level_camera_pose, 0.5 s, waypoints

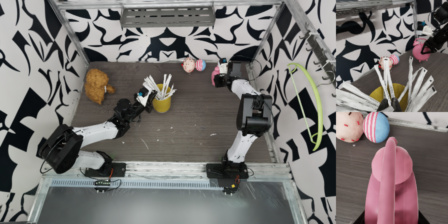R 276 800 680, -13 71 70, 98 0 18, 44. L -81 695 512, 65 2 76, 74 19 -65, 7. Camera 917, -2 86 50, 100 2 0
R569700420487571570598500518044 L480674378565502576574519435007

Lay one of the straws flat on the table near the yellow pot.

R584700433496572570600500506033 L479666375564505577575520436005
